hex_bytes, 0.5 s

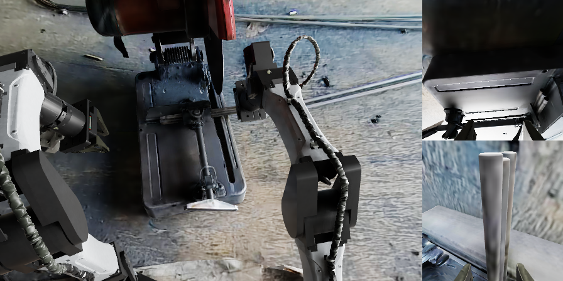R 81 644 507, -19 87 45, 15 48 -87, 39. L -236 562 348, 36 92 14, -16 -8 98, 40. Camera 742, 0 85 53, 100 0 0

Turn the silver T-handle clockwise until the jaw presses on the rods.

80B9FE50795394F7C091E800800800800800800930
